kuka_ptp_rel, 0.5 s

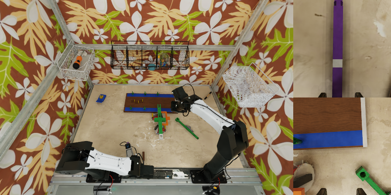R joints 26 98 83 -48 9 29, 386 -142 146, 45 4 -89, -6 -100 -8, 33. L joints -91 78 36 -56 -29 -111, 78 147 34, 47 12 -87, 30 -95 3, 32. Camera -109 64 874, 63 0 -78, 0 -100 1

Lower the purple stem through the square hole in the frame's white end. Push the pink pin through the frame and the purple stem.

R: PTP_REL {A1 -7.99, A2 -1.53, A3 -8.70, A4 14.24, A5 -2.44, A6 -6.55}
R: GRIP(31.6)
L: PTP_REL {A1 -0.01, A2 0.12, A3 0.12, A4 0.02, A5 0.00, A6 0.00}
L: GRIP(32.6)
